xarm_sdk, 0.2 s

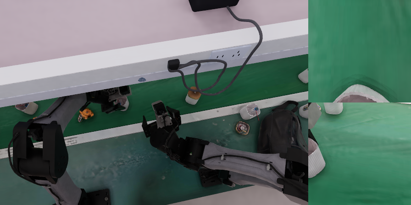R 260 -53 131, 87 17 -46, 20 -98 0, 92. L 370 80 44, 2 -61 -79, -100 -1 -1, 59. Camera 55 -4 804, 35 -7 -93, -19 -98 0
right.set_servo_cartesian([259.7, -52.8, 131.1, 179.6, -62.8, 11.7])
right.set_gripper_position(850)
left.set_servo_cartesian([370.2, 79.6, 43.8, -179.3, -37.4, -89.6])
left.set_gripper_position(542)

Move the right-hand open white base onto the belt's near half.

left.set_servo_cartesian([366.3, 80.2, 43.6, -180.5, -37.3, -88.7])
left.set_gripper_position(410)
